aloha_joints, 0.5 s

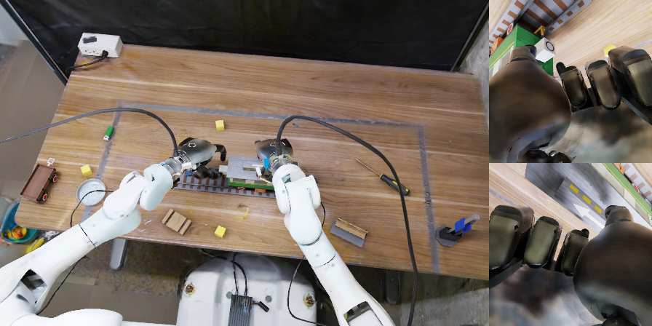R joints -47 -14 -33 -124 -87 -21 64, 506 -1 148, 9 34 -94, -100 1 -9, 35, tips 34 -135 244, 36 -180 245, 32 -137 144, 51 -142 133, 63 -144 118. L joints 47 63 36 -123 22 17 -16, 511 115 105, 6 -38 -92, 100 -1 7, 36, tips -43 143 236, -43 188 236, -17 148 143, 1 156 132, 19 161 122. Camera 32 1 1135, 43 4 -90, 9 -100 0
[0.822, 1.093, 0.632, -2.149, 0.390, 0.301, -0.283, 0.38, -0.043, 0.143, 0.236, -0.043, 0.188, 0.236, -0.017, 0.148, 0.143, 0.001, 0.156, 0.132, 0.019, 0.161, 0.122, -0.824, -0.250, -0.568, -2.168, -1.516, -0.375, 1.126, 0.37, 0.034, -0.135, 0.244, 0.036, -0.180, 0.245, 0.032, -0.137, 0.144, 0.051, -0.142, 0.133, 0.063, -0.144, 0.118]

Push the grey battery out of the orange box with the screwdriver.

[0.839, 1.160, 0.560, -2.191, 0.326, 0.292, -0.297, 0.41, -0.043, 0.143, 0.235, -0.043, 0.188, 0.236, -0.017, 0.148, 0.143, 0.001, 0.156, 0.132, 0.019, 0.161, 0.122, -0.741, -0.248, -0.531, -2.201, -1.589, -0.379, 1.319, 0.40, 0.034, -0.135, 0.244, 0.036, -0.180, 0.245, 0.032, -0.137, 0.144, 0.051, -0.142, 0.133, 0.063, -0.144, 0.118]
